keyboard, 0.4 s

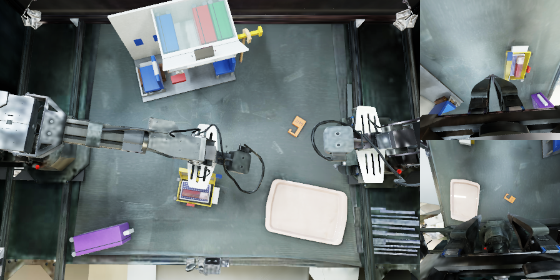R 280 662 88, -30 95 1, 1 -1 100, 63. L -32 775 81, 3 100 0, -15 1 -99, 0. Camera 867, -1 99 17, 100 1 0

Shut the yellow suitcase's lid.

L> w1
